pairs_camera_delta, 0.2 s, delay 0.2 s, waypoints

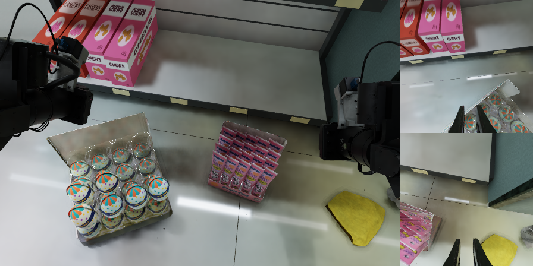R 277 6 562, 8 -12 99, 100 -3 -9, 16. L -242 -77 571, 14 -23 96, 96 27 -8, 16. Camera 641, 4 -56 -83

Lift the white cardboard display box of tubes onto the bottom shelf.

R: position x=-11 y=+5 z=+9 rotation rx=+6.0 ry=+2.3 rz=+2.2 grip=-1 | L: position x=+56 y=+1 z=+20 rotation rx=+4.2 ry=+4.3 rz=+1.4 grip=-1
